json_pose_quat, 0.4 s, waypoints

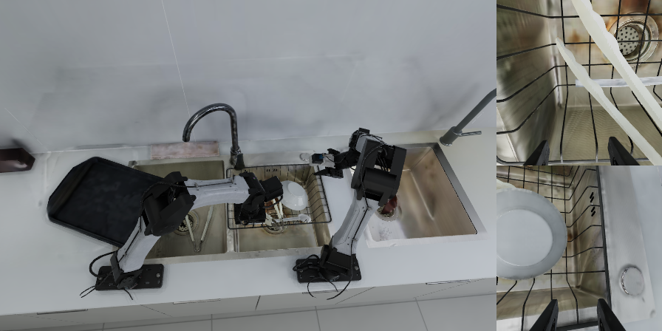R 363 -330 47, 20 62 -76, 97 -2 24, 36. L 177 -66 15, 0 1 -100, 4 -100 -1, 53. Camera -187 -38 942, 54 -3 -84, -4 -100 1
{"right": {"position": [0.363, -0.330, 0.047], "rotation": [0.148, -0.640, -0.685, -0.315], "gripper": 0.036}, "left": {"position": [0.177, -0.066, 0.015], "rotation": [0.004, -1.000, -0.020, 0.001], "gripper": 0.053}}

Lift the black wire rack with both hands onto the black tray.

{"right": {"gripper": 0.035}, "left": {"position": [0.175, -0.063, -0.009], "rotation": [0.005, -1.000, -0.022, 0.001], "gripper": 0.054}}
